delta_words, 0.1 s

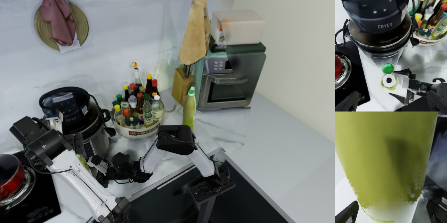R -338 856 511, -98 17 3, 4 5 100, 94. L -343 601 480, -13 68 72, 98 0 18, 94. Camera 973, 0 68 73, 100 0 0

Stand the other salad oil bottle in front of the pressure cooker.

R right 29 up 18 near 2 tipleft 2 open 1 L open 1
